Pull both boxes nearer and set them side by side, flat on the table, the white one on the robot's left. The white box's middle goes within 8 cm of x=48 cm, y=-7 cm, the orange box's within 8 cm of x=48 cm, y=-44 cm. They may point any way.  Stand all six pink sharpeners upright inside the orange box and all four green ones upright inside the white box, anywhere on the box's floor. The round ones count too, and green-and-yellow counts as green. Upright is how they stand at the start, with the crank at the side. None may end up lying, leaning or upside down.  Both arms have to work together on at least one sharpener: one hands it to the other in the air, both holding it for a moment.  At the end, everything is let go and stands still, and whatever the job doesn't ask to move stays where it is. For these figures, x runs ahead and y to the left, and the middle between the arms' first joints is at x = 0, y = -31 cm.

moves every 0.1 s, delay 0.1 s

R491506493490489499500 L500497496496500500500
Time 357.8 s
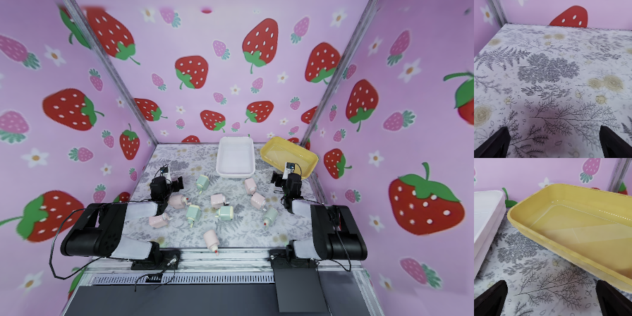C550 R564672365505539592599509491090 L403681361486548587599501516090

R483511486481479498500 L500493493493500500500
R483497486476465496500 L504479492493502500500
R486480489476455496500 L508465495495503500500
R496482495476451493460 L530459493497510499490
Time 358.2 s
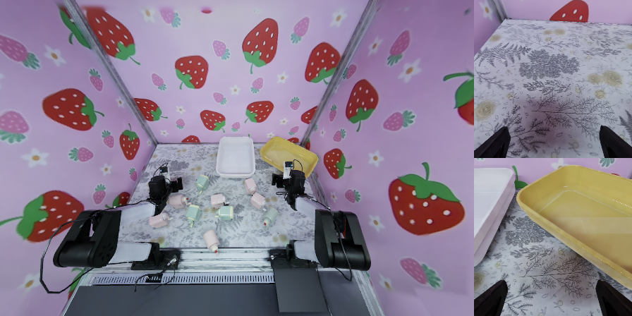C550 R563672364491552585600506507090 L403678359486552585599501515090

R499495493475449491460 L550462488497516499490
R501512493474450488479 L570471484499521498494
R503518491474451485500 L577477483500523498500
R506517498480456483500 L577498483500523498500
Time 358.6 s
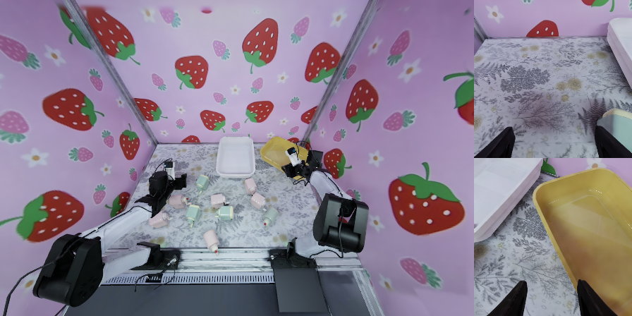C550 R570664372468569565589497546050 L420664356502549587600501497080

R510517506486461482500 L573513484499522499500
R506517506491474489500 L551520488498515500500
R504516505494486494500 L531524491497509501500
R500510498496493498500 L512513496499503500500
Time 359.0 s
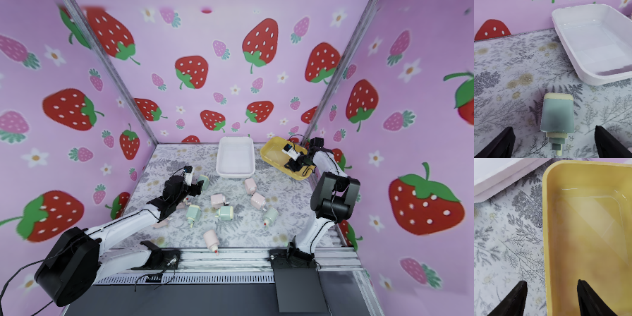C550 R574668379463581546568490572050 L443668350523552582596501472080

R499503497497496500500 L504502501
R499500497498498501500 L502497502
R498501497497498501500 L501498502
R498502496497499501500
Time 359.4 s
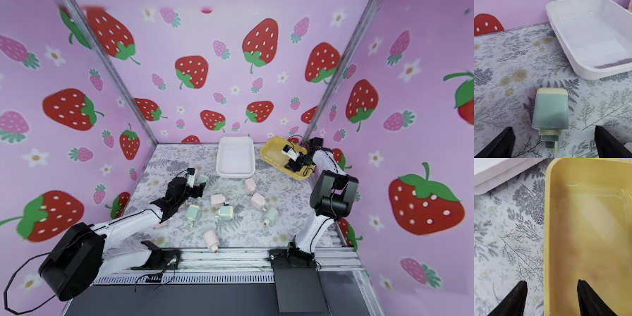C550 R574669379463582544565489575050 L444670350524553581596501471080

R498502497497499501500
R499502497
R499502498
R499502498
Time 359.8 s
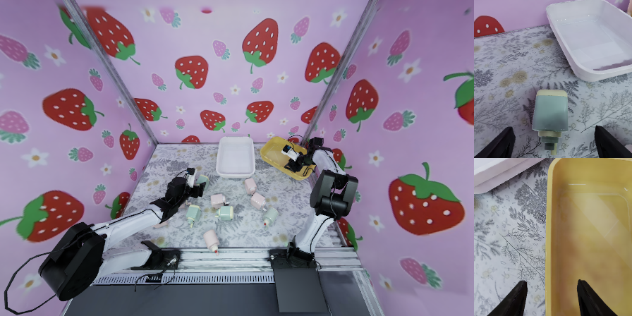C550 R574669378463582543565490575050 L444670350524552582596500471080

hold
hold
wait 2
L502494500502509500500
L505487501505519500500
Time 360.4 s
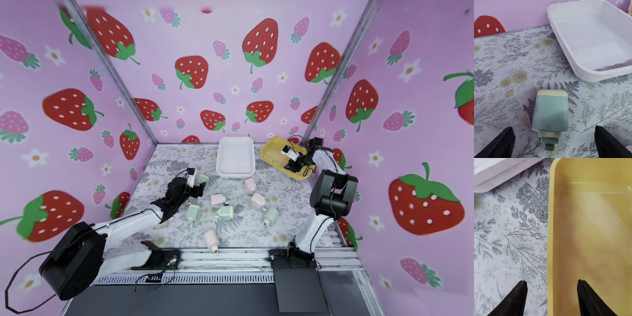C550 R574670378462583542565491576050 L444670350524552582596500472080

L503491512508519500500
L501495521510517499500
L508513532509509499500
L513528540507503499500
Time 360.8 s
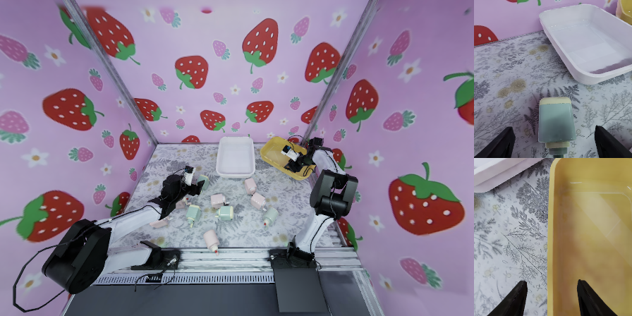C550 R574670378462583542565491576050 L442671354533549581592501462080

L515530533504501500500
L513520527503501500500
L510497520506501499500
L506489515506501499500
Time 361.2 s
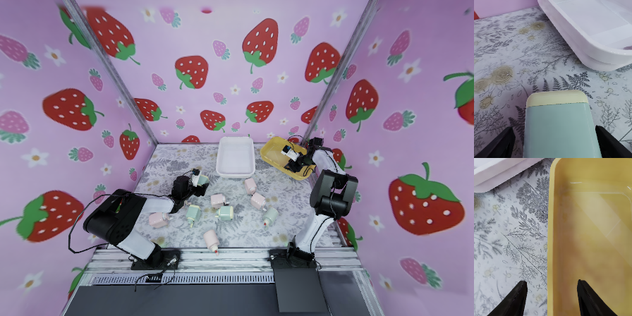C550 R574670378462583542565491576050 L445688360533555577592501460080

L504488510505501499460
L503490508503501499460
L503491508503501499460
L502491507503501499460
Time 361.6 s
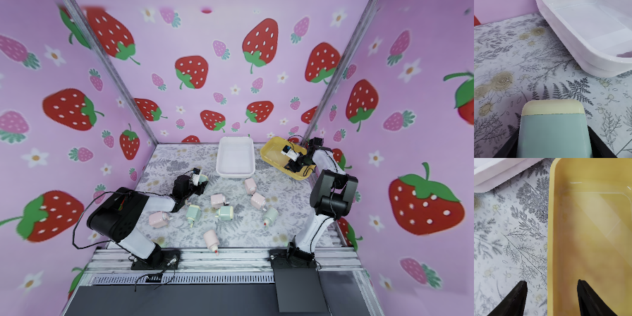C550 R574670378462583542565491576050 L446687361533553578592501460056

L502491507503501500460
L502491508503501500460
L502494506501501500490
L501497504500501500490
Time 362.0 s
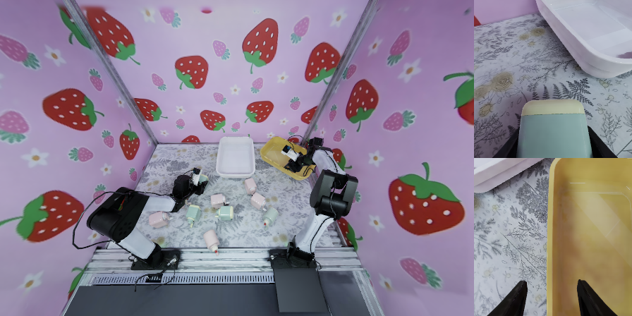C550 R574670378462583542565491576050 L446687362533552578592501460056

L498497495495501502490
L496497487491501504490
L499468487490501504490
L501441487490502504490
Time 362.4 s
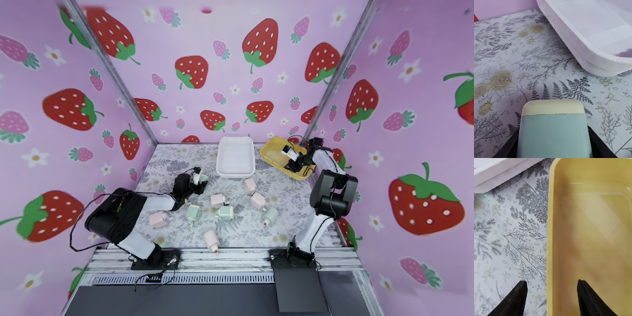C550 R574670378462583542565491576050 L445687361532557575592500460056

L519411509497504502490
L536398525502506500490
L549427532503509499490
L553462531502510499490
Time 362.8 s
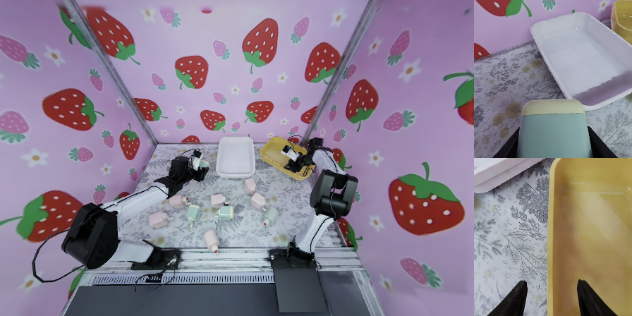C550 R574670378462583542565491576050 L454655368537552577590501456056

L551501527496511502490
L552516525494512503490
L553508525496512502490
L554495527499512501490
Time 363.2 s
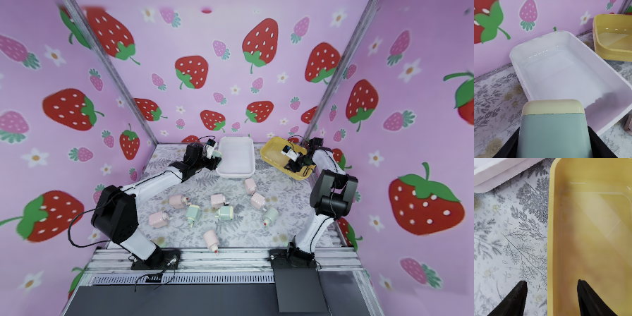C550 R574670378462583542565491576050 L471653379544555572585501447056

L554490529500512500490
L552492529500511500490
L551498527499511501490
L551502526498511501490
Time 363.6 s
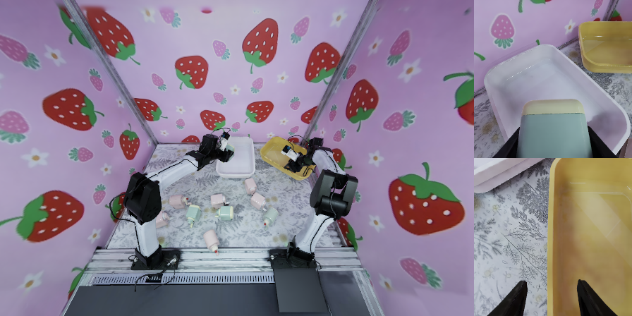C550 R574670378462583542565491576050 L488651391551554567579501439056

L551510526499511500490
L550517526500510499490
L536519519500507499490
L524518512500505499490
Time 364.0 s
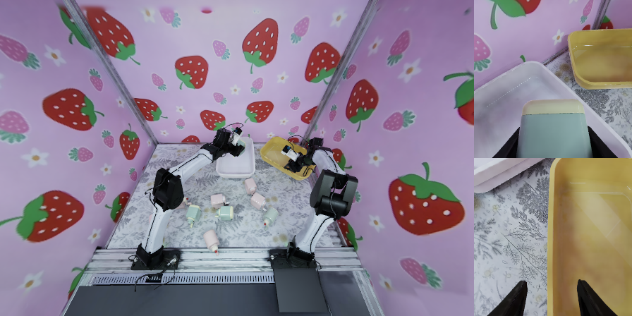C550 R574670378462583542565491576050 L504654403557552563574501433056

L511509503500503499490
L506496501501503499490
L505487500503502498490
L505486500503502498490
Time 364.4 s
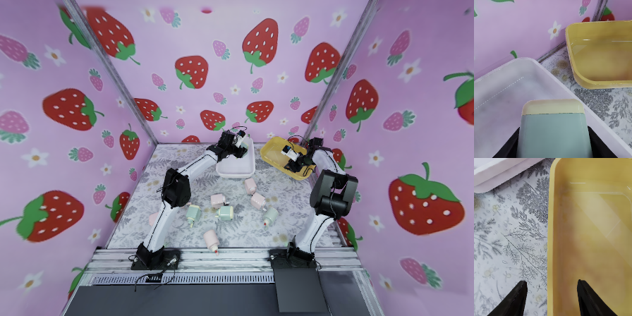C550 R574670378462583542565491576050 L507661405557554561573500432056

L504490499502502498490
L504491499502502498490
L504491499502502499490
L504491500
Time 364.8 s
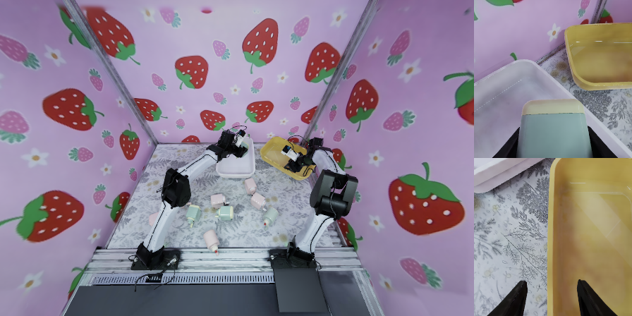C550 R574670378462583542565491576050 L508660404558554561573500431056

L503491500
L502495500
hold
hold
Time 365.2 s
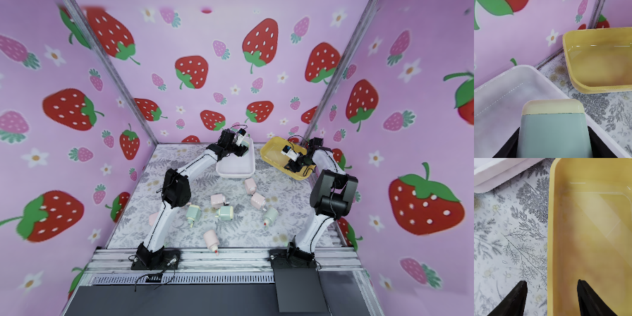C550 R574670378462583542565491576050 L509658405559552561572500430056

hold
L501507504503500498490
L502512508506500496490
L501539507505500496490
L499562505503500497490
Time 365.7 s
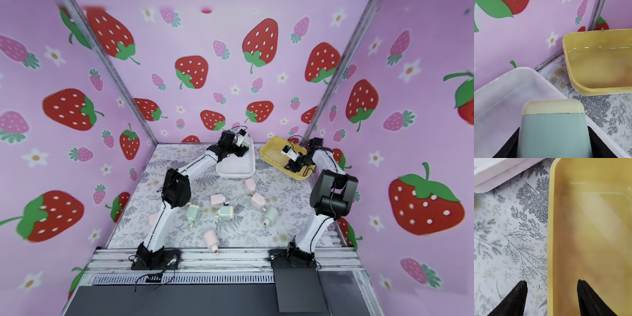C550 R574670378462583542565491576050 L509660405560549562571501430056

L497568502501500499490
L496566500499499501490
L496548499498499501490
L495530500498499501490
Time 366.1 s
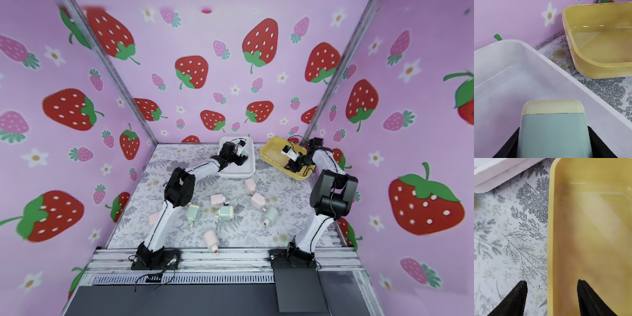C550 R574670378462583542565491576050 L509680404560552561571500429056

L495514502
L496507502
L496508501500499500514
L496510500499499501513
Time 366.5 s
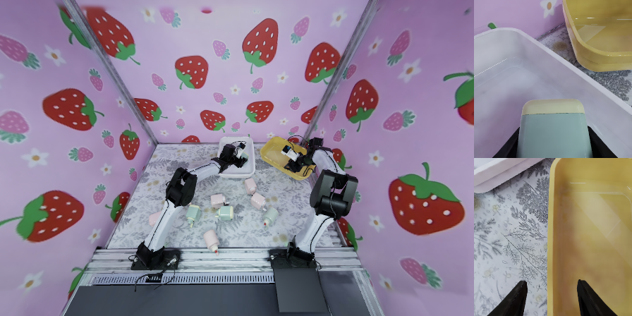C550 R574670378462583542565491576050 L509683404560552561571500429056

L495502499500499500512
L493496498500500500500
L483488482496502504500
L472477467492504507500
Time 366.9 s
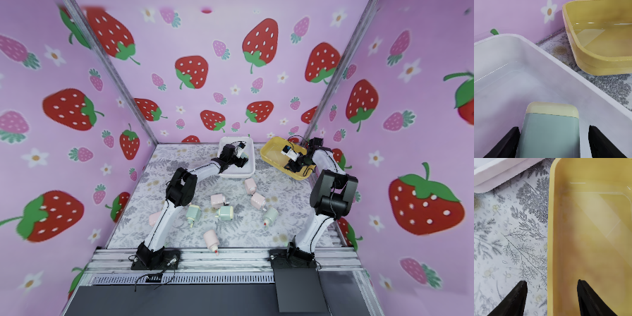C550 R574670378462583542565491576050 L509683404561550561571501429068

L462462452489512511500
L457450444487520514500
L454456442486528519482
L450475438484532524482
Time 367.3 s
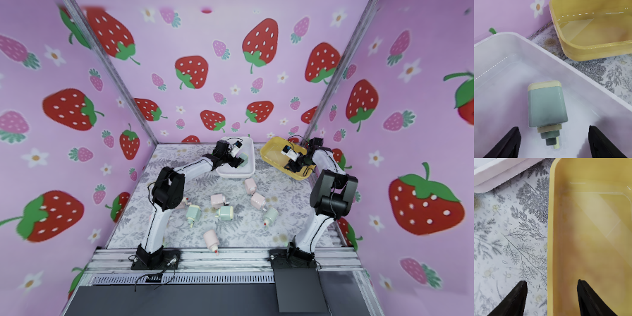C550 R574670378462583542565491576050 L501670393563559551562502421064

L446505436479534532490
L441525431475534538500
L441526435478533545500
L441530440481532550500
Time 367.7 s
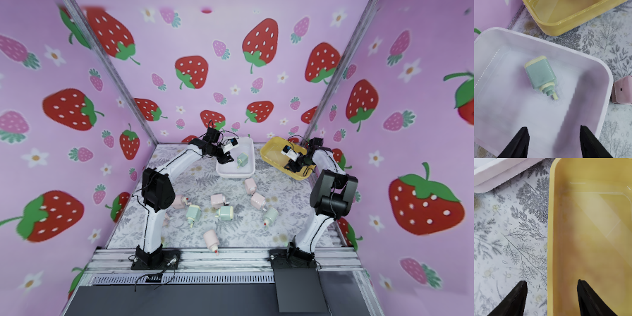C550 R574670378462583542565491576050 L488659383557576530535511407051

L447539449486527549500
L453542455490524547500
L469539460490516533500
L483532470491510520500
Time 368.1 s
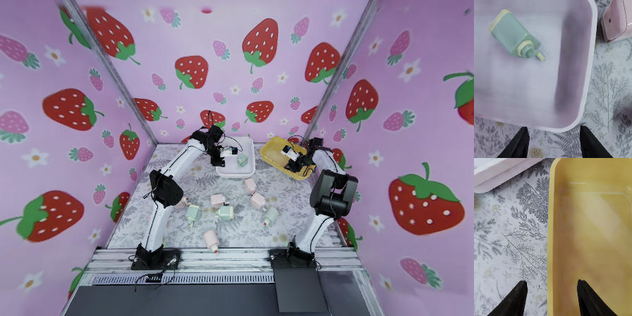C550 R574670378462583542565491576050 L478663376530594518506517402051

L486525478491504512500
L486518483492501509500
L488510487494500507500
L488508488494499506500
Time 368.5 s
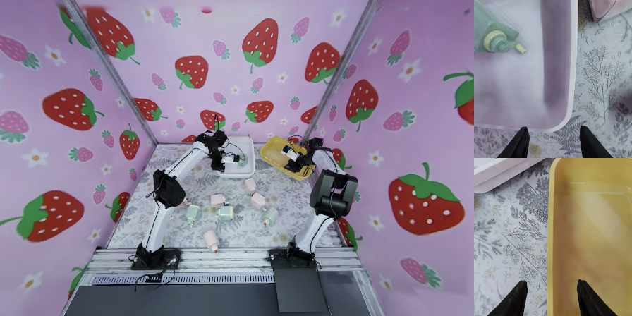C550 R574670378462583542565491576050 L477668372522597514498515401051

L488508487493499506500
L488508487493499505500
L490508487493499505500
L492507489494500504500
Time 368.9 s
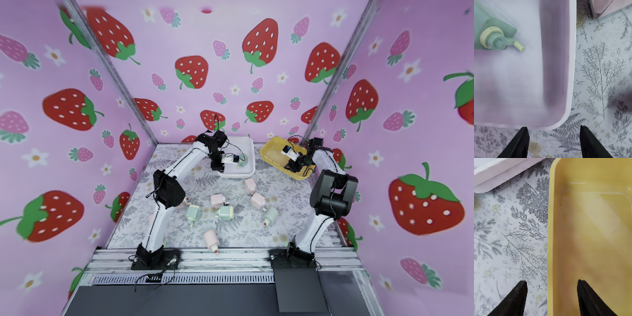C550 R574670378462583542565491576050 L476669371520597513498514401051

L494505492496500503500
L497504495497500502500
L499504498
L500503500
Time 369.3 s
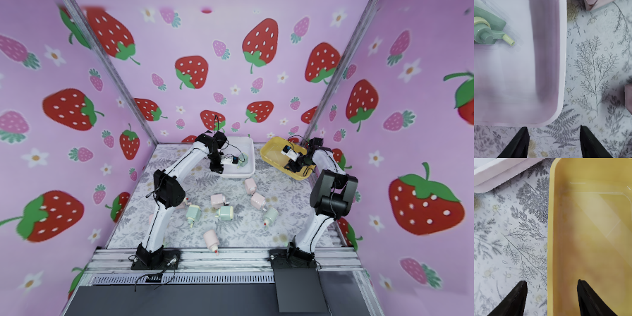C550 R574670378462583542565491576050 L475669369517598510498510401051

L501502501
L501502502
L501502502
L501501502
L501500502
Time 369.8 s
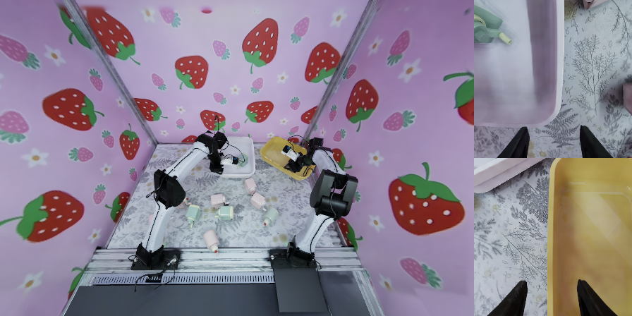C550 R574670378462583542565491576050 L474670369516598508498509400051

L501498502
L501497502
L501497502
L501498501
